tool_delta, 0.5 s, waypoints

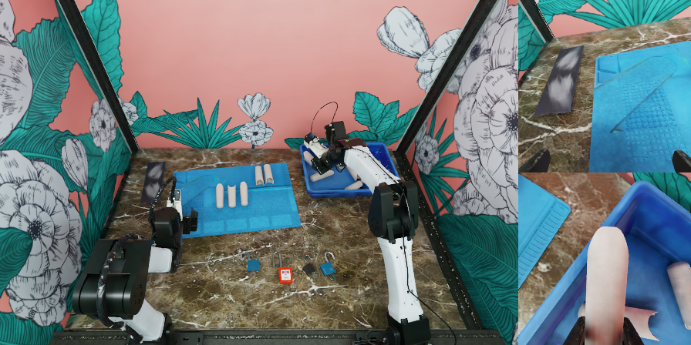R 226 810 704, -22 86 47, 81 -11 58, 26. L -268 811 502, -17 43 89, 98 19 10, 96. Camera 891, 1 77 64, 100 -1 0

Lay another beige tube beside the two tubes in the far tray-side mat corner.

R576454461492516531483 L500500500
